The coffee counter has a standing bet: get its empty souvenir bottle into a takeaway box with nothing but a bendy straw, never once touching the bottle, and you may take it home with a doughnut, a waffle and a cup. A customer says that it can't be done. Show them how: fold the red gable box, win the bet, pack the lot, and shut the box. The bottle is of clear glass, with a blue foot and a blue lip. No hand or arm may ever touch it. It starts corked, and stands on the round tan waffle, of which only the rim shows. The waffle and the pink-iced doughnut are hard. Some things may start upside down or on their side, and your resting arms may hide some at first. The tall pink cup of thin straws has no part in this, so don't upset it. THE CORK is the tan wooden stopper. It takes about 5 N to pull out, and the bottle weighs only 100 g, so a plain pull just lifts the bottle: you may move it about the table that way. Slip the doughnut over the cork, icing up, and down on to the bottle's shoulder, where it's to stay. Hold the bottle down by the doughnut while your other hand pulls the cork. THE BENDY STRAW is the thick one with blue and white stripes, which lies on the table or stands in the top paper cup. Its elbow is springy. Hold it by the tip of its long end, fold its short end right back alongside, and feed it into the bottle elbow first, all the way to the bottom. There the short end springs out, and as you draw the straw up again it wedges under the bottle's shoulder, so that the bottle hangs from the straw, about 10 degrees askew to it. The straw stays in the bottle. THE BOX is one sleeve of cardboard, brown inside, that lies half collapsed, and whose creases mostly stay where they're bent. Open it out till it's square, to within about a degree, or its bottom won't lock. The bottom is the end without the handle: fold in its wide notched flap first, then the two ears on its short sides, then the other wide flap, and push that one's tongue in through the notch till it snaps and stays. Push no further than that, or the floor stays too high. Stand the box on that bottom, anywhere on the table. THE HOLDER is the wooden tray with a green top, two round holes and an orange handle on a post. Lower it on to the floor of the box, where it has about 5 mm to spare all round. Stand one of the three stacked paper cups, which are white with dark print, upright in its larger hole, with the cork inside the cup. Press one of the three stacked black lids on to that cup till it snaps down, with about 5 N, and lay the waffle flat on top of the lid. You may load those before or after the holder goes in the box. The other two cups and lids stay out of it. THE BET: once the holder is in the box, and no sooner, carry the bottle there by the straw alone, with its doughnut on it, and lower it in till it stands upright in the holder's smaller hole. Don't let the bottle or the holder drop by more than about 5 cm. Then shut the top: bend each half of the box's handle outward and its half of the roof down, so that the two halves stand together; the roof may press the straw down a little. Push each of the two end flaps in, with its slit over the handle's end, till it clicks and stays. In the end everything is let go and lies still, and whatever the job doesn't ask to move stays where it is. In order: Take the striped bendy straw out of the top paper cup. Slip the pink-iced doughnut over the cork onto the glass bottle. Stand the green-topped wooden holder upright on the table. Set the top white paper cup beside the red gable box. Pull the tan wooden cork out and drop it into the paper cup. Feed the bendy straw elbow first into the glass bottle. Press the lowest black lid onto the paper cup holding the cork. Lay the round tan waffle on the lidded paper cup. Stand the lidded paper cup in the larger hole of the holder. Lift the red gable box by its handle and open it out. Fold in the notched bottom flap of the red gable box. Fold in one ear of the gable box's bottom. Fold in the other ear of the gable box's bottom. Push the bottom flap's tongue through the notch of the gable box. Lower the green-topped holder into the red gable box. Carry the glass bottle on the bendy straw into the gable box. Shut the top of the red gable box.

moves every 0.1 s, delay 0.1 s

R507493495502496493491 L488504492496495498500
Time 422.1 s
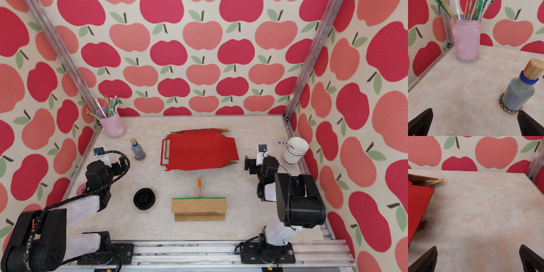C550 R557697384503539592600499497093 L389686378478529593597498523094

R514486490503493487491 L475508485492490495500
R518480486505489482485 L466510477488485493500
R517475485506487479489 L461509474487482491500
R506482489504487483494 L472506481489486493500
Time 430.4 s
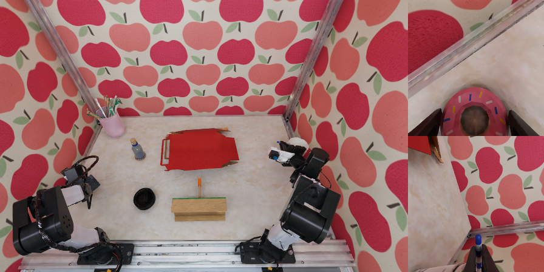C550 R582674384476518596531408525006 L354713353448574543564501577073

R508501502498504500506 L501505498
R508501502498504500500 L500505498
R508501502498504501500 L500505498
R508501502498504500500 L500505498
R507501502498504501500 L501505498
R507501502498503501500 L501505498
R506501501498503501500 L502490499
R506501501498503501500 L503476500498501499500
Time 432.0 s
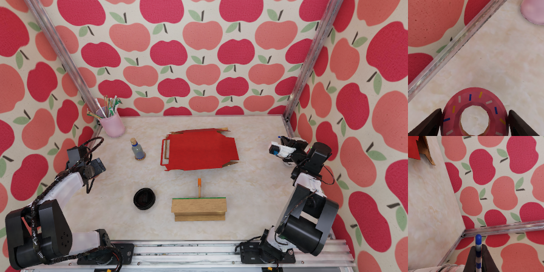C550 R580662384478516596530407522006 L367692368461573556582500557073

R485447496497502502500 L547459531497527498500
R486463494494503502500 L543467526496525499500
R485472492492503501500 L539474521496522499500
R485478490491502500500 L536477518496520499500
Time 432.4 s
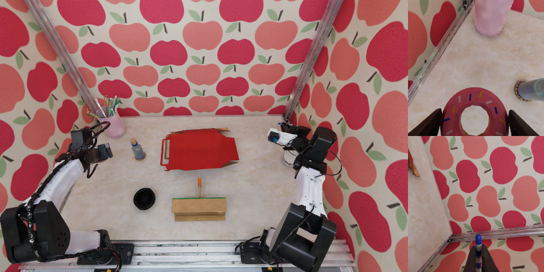C550 R575644384478515596529407521006 L380677380475572565593500536073

R491487492493502500500 L525485511497515499500
R491499489491502497500 L525482513498515499500
R489511487488501494500 L528480514499515500500
R484514484486500492500 L533473520500518500500
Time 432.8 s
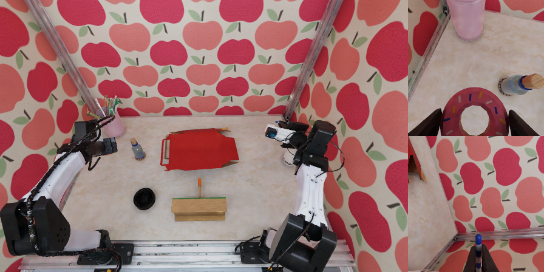C550 R571641382478524595530409530006 L387672384484573566597500523073

R490505487491500492500 L527478515501514500500
R491507486491500492500 L525478514500514499500
R491511486490500491500 L528478514500515500500
R487515485488499491500 L533472519500518500500
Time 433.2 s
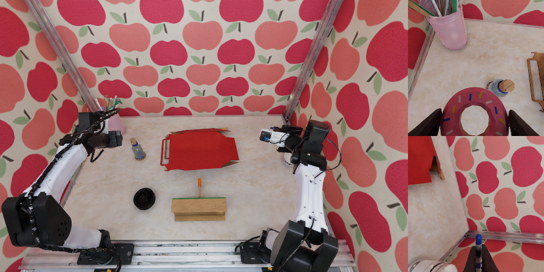C550 R566646379478538590525413542006 L394665390492572569599501511073

R491508488492499492500 L527478514501515499500
R493515489489499492500 L523495512499512499500
R492523490486498492500 L522513512497510500500
R491525491486498493500 L521517513496509500500
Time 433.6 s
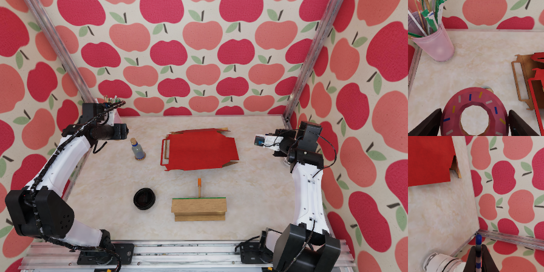C550 R562652376479550584519418554006 L401660395499571570600501500073

R490531489482497492500 L518523514497507500500
R490533485479496490500 L513524515499504500500
R488534483477494488500 L509516513
R488536480476493488500 L506512509
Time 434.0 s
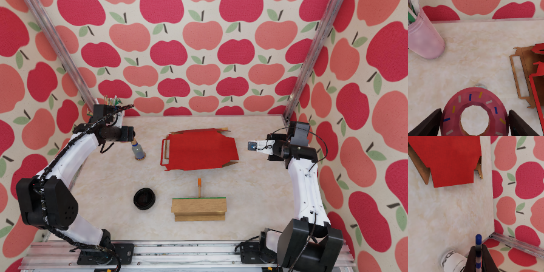C550 R558661373478566572511429569006 L406668398502575566600502495073

R489538478475493488500 L504503506
R490538477475492488500 L502499505
R490537477475492488500 L502499504
R491535477475492488500 L502500503
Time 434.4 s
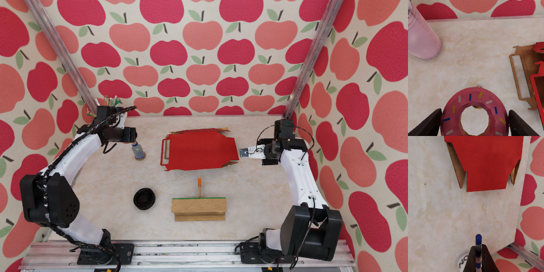C550 R552672368480584551499448585006 L407670399503575566600502494073

R491534476475492488500 L502500503
R492534476475492488500 L502500503
R492533475475491488500 L502500503
R493533474475491488500 L502500503
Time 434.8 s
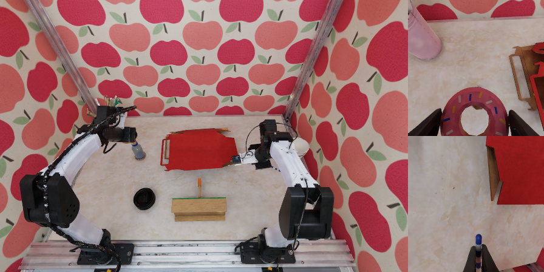C550 R548682364485595527487471595006 L407670399503575566600502494073

R493532473475491489500 L502500503
R494531473474491489500 L502500503
R494532472474491488500 L502500503
R495532472474492488500 L502500502
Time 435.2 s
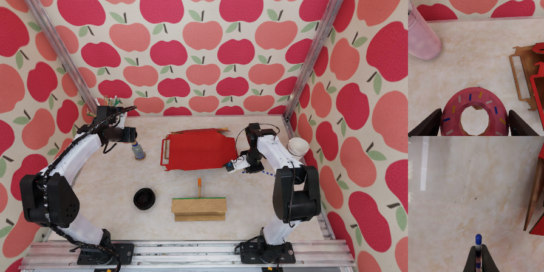C550 R543693361493600504476494597006 L407670399503575566600502494073

R498523475480494490500 L502501502
R502519481486496492500 L501501501
R504515487492498493500
R504515490494498494500
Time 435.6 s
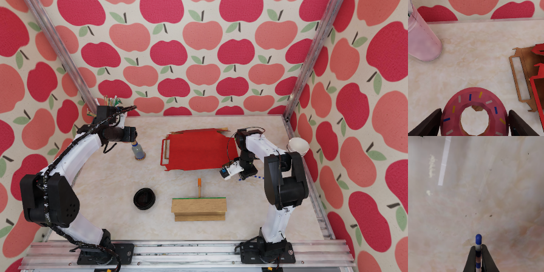C550 R541701358501599489470511595006 L407670400503575566600502494073

R503517491494499494500
R504517489494499495500
R504514488494499495500
R505512487494499496500
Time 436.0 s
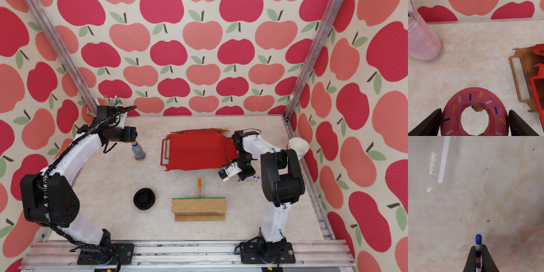C550 R540705359504599489470512595006 L407670400503575567600502494073

R504511487494499497500
R505513486494499497500
R505514486493499497500
R505512486493499497500
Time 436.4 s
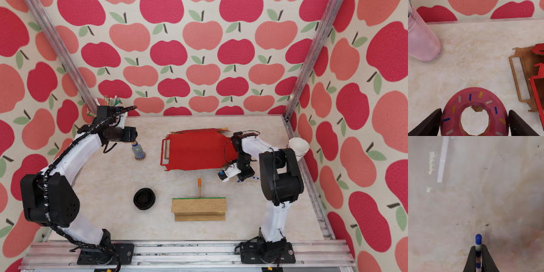C550 R540708359505599489470512595006 L407670400503575566600502494073

R505509486494499497500
R505506485494499497500
R505504485494499497500
R504503485494498497500
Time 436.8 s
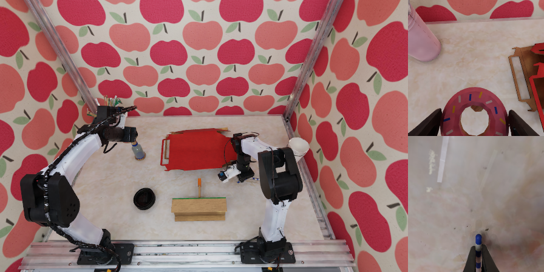C550 R540710359505599489470512595006 L407670400503575566600501493073

R504503485494498497500
R504503485493498497500
R505502485493499497500
R505502485493499498500
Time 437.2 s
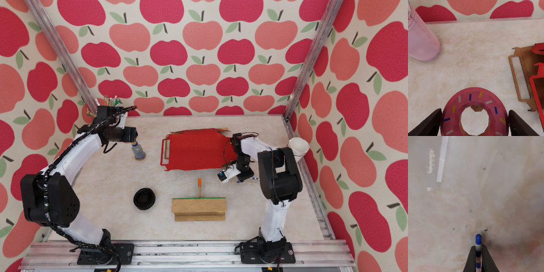C550 R540710359506599489470512595006 L407670400503575566600501493073

R505502485493499498500
R505502485493499498500
R505502485493499497500
R505502485493499497500
R505502485493499498500
R505502485494499498500
R505502485494499498500
R505502485494499498500
R504501486494499498500
R504501487494499498500
R504501488495499498500
R504501489495499498500
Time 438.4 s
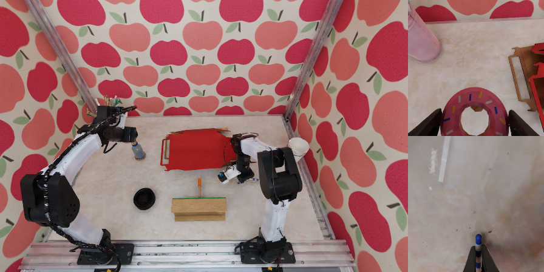C550 R540710358506599488470513594006 L407670400503575566600501493074

R504501489495499498500
R504501490495499498500
R503501490495499498500
R503501490495499498500
R503501490496499499500
R503500490496499499500
R503500491496499499500
R503500491496499499500
R503500491496499499500
R503500491496499499517 L502505503
R503500491496499499517 L503510507
